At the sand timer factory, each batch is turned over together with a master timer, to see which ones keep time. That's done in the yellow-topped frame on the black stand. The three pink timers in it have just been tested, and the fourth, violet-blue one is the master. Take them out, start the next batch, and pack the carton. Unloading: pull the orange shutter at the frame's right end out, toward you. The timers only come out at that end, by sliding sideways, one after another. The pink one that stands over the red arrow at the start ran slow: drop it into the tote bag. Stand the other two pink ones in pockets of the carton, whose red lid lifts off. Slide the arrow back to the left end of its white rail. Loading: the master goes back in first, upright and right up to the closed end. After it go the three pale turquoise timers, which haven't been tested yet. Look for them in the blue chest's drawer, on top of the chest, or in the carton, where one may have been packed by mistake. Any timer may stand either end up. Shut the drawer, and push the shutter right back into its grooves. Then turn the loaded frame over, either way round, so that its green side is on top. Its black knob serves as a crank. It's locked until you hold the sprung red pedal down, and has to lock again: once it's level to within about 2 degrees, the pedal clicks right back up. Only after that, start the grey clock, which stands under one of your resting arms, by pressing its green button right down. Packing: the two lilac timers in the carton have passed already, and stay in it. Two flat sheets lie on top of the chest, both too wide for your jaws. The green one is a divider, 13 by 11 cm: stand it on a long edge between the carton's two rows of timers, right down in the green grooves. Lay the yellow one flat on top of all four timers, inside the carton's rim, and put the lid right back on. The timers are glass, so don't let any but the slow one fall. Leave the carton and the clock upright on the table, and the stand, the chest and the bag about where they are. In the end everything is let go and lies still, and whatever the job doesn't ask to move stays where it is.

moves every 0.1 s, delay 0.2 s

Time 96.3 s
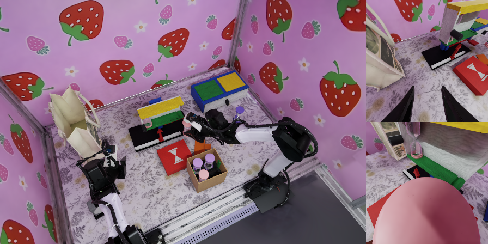C556 R501740398419550531534497594035 L431734362508550586600500491050

R476508479499480501490
R480510480499481500490
R483510482499482500490
R484511485498484500490
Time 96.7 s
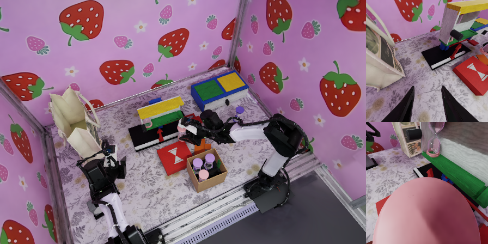C556 R496744394415550516518498598035 L431734362508550586600500491050

R487512486498485500490
R490508489498489500490
R491507490498490500490
R492506491498490501490
